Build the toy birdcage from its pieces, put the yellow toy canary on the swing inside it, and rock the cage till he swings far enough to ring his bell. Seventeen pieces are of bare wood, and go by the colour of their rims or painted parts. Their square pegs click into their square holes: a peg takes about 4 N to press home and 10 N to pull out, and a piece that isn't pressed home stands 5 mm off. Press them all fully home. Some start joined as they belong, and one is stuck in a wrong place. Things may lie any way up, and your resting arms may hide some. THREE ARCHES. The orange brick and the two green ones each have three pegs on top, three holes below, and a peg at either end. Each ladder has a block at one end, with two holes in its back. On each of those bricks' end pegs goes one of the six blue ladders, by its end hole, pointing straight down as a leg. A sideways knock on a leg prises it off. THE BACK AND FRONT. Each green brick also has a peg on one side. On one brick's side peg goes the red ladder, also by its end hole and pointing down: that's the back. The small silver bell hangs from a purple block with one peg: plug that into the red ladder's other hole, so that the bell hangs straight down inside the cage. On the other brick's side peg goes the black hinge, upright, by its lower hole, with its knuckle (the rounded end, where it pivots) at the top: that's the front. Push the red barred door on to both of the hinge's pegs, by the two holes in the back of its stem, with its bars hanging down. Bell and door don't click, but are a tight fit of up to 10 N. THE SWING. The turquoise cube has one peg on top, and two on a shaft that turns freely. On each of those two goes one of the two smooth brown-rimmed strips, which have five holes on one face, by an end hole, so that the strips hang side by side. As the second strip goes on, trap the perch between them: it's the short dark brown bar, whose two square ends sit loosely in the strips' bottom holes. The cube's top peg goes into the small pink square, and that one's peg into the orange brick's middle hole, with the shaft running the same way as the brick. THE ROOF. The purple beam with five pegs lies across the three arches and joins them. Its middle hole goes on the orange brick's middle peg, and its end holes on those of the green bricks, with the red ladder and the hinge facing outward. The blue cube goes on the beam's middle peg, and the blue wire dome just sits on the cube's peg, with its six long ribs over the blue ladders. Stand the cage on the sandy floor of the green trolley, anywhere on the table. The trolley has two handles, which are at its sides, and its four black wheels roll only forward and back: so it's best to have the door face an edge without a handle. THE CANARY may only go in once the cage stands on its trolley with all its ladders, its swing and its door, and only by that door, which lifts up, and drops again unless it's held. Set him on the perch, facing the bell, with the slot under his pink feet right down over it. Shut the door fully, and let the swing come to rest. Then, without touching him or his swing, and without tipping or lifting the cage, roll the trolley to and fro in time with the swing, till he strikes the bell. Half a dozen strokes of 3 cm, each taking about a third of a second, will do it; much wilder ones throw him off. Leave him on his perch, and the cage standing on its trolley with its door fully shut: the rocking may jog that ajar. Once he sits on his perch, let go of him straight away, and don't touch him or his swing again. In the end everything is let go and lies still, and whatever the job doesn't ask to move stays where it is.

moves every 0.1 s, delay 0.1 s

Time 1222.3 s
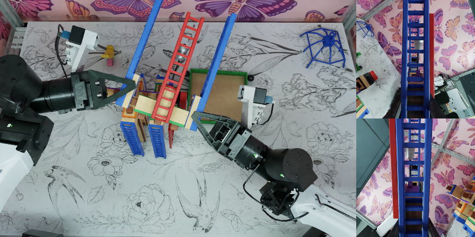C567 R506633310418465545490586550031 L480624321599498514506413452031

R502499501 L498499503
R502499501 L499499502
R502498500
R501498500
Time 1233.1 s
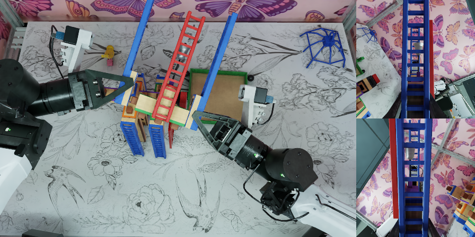C567 R506633310418465545490586550031 L479624322598497520508413451031

L501503501
L501502501
L500503501
L500502502
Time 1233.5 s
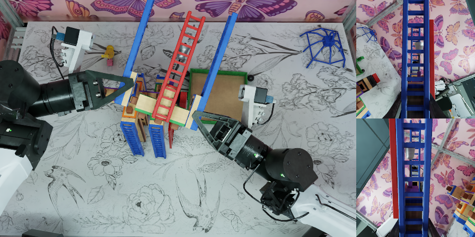C567 R506633310418465545490586550031 L479624322598497520507413451031

L500502501
hold
hold
hold
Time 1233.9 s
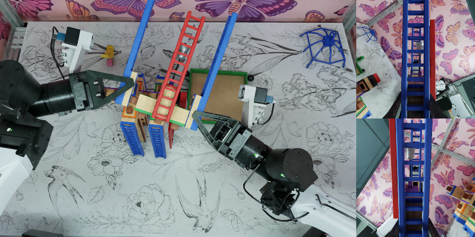C567 R506633310418465545490586550031 L479624322598497520508413452031

L501499499
L503498498501500501490
L502498498
L502498499
L502497498
L502496498
L502496497
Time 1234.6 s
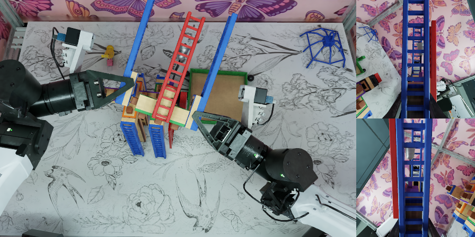C567 R506633310418465545491586550031 L479625322598498521508412453031

L502496497
L501495497
L500495498
L500494498
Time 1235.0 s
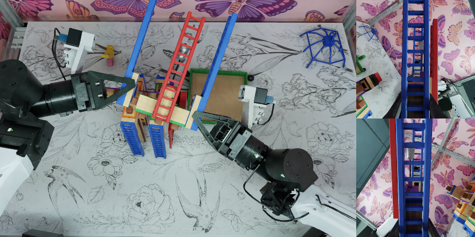C567 R506633310418465545490586550031 L479626322598498521509412453031

L500494498
L500494498
L500496499
L500498499
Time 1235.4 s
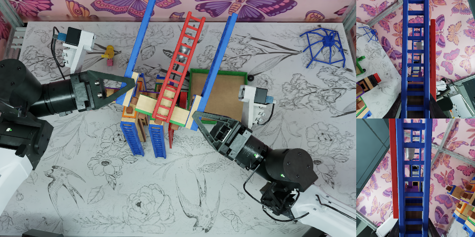C567 R506633310418465545490586550031 L479624322598498521509413451031

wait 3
L501501499
L503502499
L502502499
L501503500
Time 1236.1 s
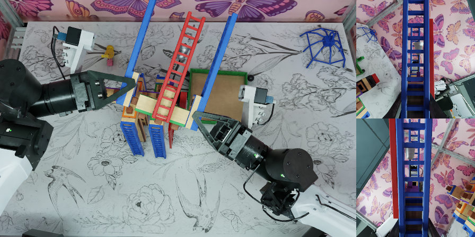C567 R506633310418465545490586550031 L480624321598498520508413451031

L501503500
L501503500
L501503500
L501503500
L501503499
L500503499
L500503499
L500503499
L500503499
L500503499
L500502499
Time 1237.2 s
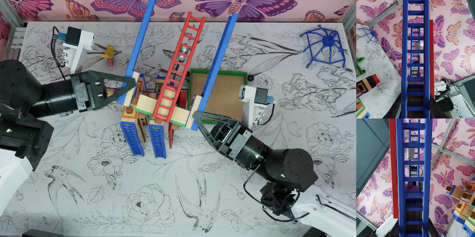C567 R506633310418465545491586550031 L480624321598498521509413451031

L500502500
hold
hold
L502502500499502500490
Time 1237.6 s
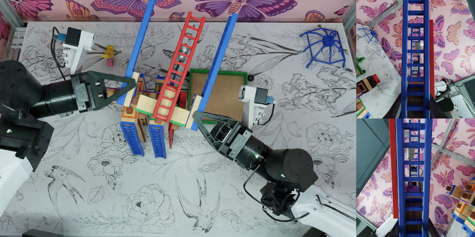C567 R506634310418465545491586550031 L480624321598498521509413451031

L504503499498503500490
L504503499498503500490
L504503499498503500490
L504503499498503500490
L504503499498503500490
L504503499
L503503498
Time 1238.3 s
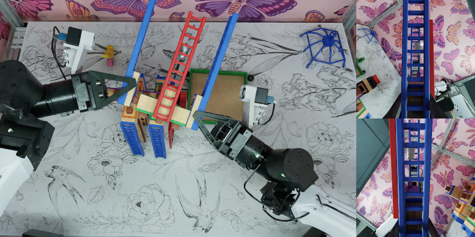C567 R507634310418465546491586550031 L480624322598497521508414450031

L503502497
R499499499 L502501497
R499499499 L502501497
R499498499 L502501497
R499498499 L502501497
R499498499 L502501497
R499499499 L502501497
R499498499 L502501497
R499498499 L504502497
R499498499 L507503497499503500490
R499498499 L506503497499503500490
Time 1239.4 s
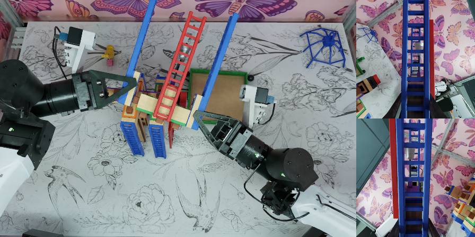C567 R507634311418465546491586549031 L480625322598497521508413451031

R499498499 L506503497499503500490
R499498499 L506503496499503501490
R499498498 L506503496498503501490
R499498498 L505503496498503501490
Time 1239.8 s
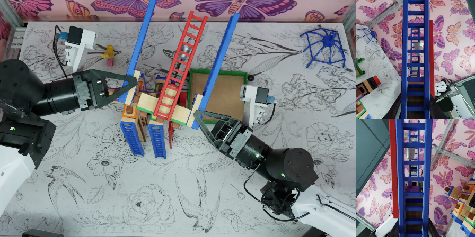C567 R507634311419465547491587549031 L480625323598497521508413451031

R499498498 L505503496498503501490
R499498498 L505503496498503501490
R499498498 L505503496498503501490
R499498498 L506503496498503501490
R499498498 L505503496498503501490
R499498498 L505503496498503501490
R499498498 L505503495499503501490
R499498498 L505503495498503501490
R499498498 L504502496498503501490
R499498498 L503502496498503501490
R499498498 L501502496499503501490
R499498498 L500501497499503501490
R499498498 L498501497499503501490
R499498498 L497500498498503501490
R499498498 L495500498
R499498498 L493499499
R499498499 L494498500
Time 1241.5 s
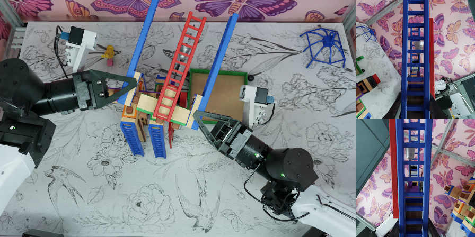C567 R507634310418466546491587549031 L480625322598498518507413452031

R500498500 L493496504
R502497502 L492495507501496500490
R502497502 L492495508501495500490
R502497503 L492494508501495500490
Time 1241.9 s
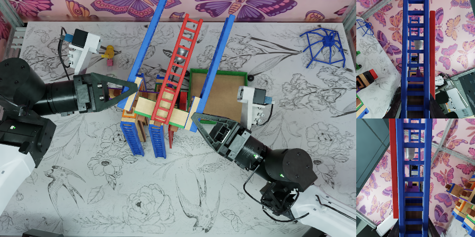C567 R506634310417466545491587549031 L481626320599498514505412452031

R502497503 L492494509501495500490
R502497502 L494494507501495499490
R501497502 L494495506502496499490
R501498501 L496496505502496499490
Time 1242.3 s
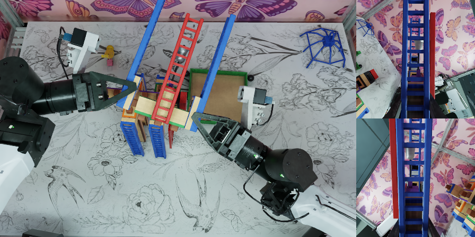C567 R506634310418466545491587549031 L480626320599499514505412453031

R501498501 L497496504502497500490
L499496502
L499496501
R499502500 L499497501
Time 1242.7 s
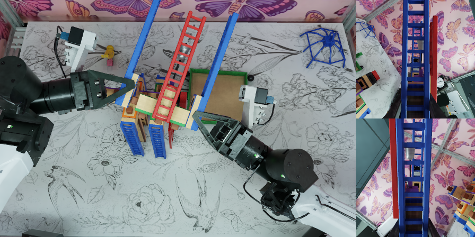C567 R506633310418464545490586550031 L479625321599498516506412453031

R499502500 L500498500
R499502500 L500498499
R499502500
R499502500
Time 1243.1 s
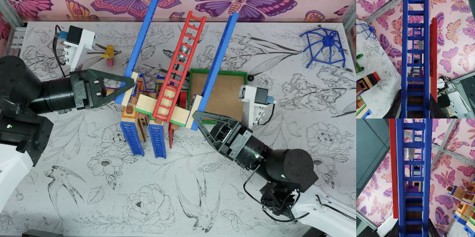C567 R506633310418464545490586550031 L479625322598498517507412453031

R499502500
R499503500
R499503500
R499503500
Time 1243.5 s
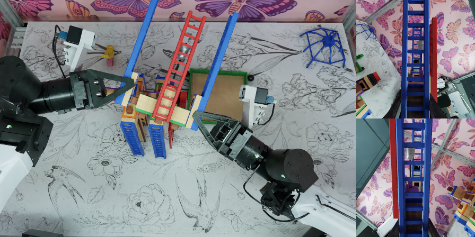C567 R506633310418464545490586550031 L479625322598498517507413452031

R499502500
R499502500
R499502500
hold
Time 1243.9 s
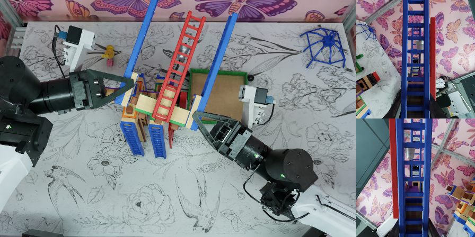C567 R506633310418465545490586550031 L479625322598498517507413452031

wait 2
L501499498501499500490
L501498497501497500490
L501499497
hold
L501505501
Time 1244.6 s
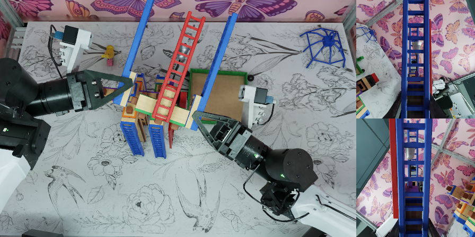C567 R506633310418465545490586550031 L479623321598497520508414450031

L502507502
L502507501
L502507501
L501507501
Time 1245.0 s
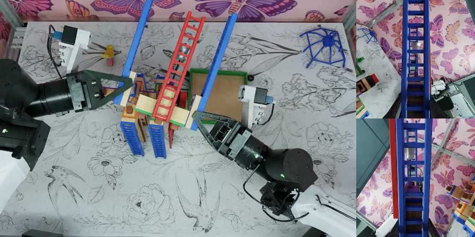C567 R506633310418465545490586550031 L479622321598497521508414450031

L501506501
L500506501
L500504501
L500503501
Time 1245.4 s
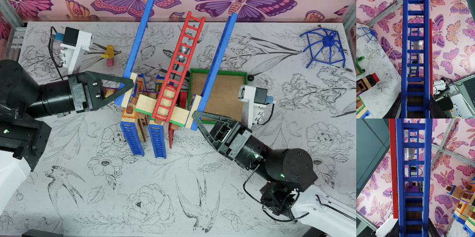C567 R506633310418465545490586550031 L479624321598498521509413451031

hold
hold
hold
hold
hold
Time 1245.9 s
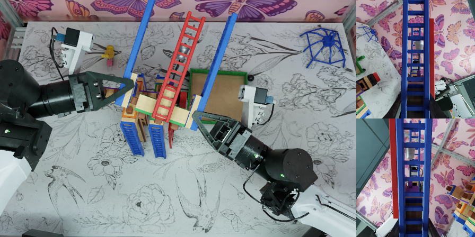C567 R506633310418465545491586550031 L479624321598498521509413452031

hold
hold
L499500500
L499501501
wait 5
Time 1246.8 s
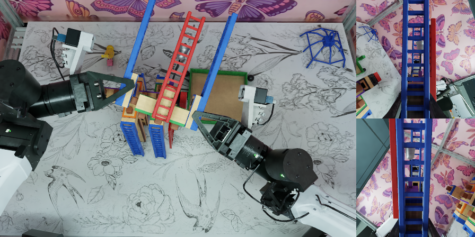C567 R506633310418465545491586550031 L479625321598498521509413452031

hold
hold
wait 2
L501500499500501499490
L503500498
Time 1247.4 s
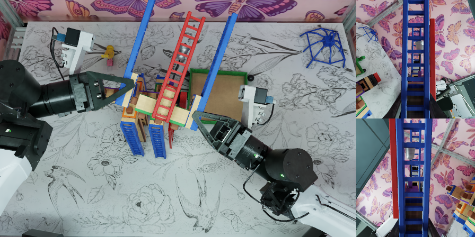C567 R506633310418465545491586550031 L479625321598498521509413451031

L503500498
hold
hold
L502500499
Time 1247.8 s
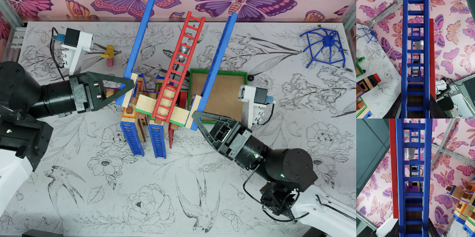C567 R506633310418465545491586550031 L479625321598497521508414450031

L502501499
hold
hold
hold
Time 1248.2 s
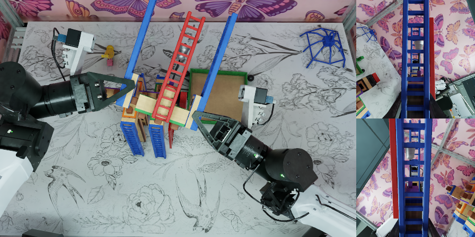C567 R506633310418465545491586550031 L480625321598497520508413451031

hold
L501501499
L503501499
L503501499
L502501499
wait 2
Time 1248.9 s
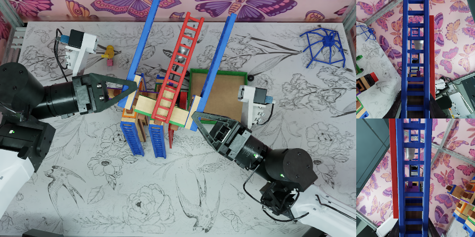C567 R506633310418465545491586550031 L481625320598497519507413451031

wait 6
R499500500 L501501500499501500490
R497500500500499500490 L503502497
R494500498500498499490 L507505492498505501490
R492500497500496499490 L510507487496508501490
R490499495500495498490 L511508484495510501490
R489499493500494498490 L513509480495512501490
R489499493500494498490 L512508481495512501490
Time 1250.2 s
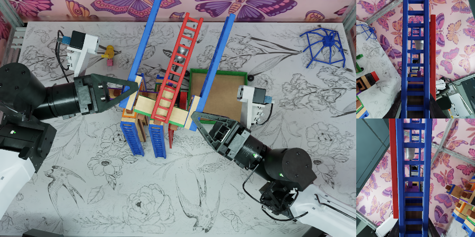C567 R506634310418465545491586549031 L481626320598498519507412453031

R490498494500495498490 L510507482496511501490
R490498495500495499490 L510507482496511501490
R490498495500495499490 L510507482496511501490
R493498497500497499490 L508504487497508501490
R496497499500499500490 L505501492499505500490
R498497501500500500490 L502499497500502500490
R500497502500501501490 L500496500502500500490
R501497503 L499495503502498500490
R502496503500502501490 L497494505503497499490
R502496503501502501490 L497492505504497499490
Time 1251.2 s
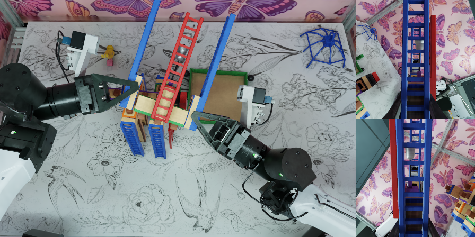C567 R506634311418466546491587549031 L481626321598498521508412453031

R502496502 L498492502504498499490
R501496501 L498493501503499500490
R501496501 L499493500503500500490
R499496499 L501495497503501500490
R498497499501500500490 L503496495502503500490
R497497498501499500490 L503497493501504500490
R498497498 L503497493501504500490
R498497498 L503497494501503500490
R498497498 L503497495501503500490
R498497498 L503497495501503500490
R498497498 L503497495501503500490
R498497498 L503497495501503500490
R498497498 L502497495501503500490
R498497499 L502497495501503500490
R498497499 L502497495501503500490
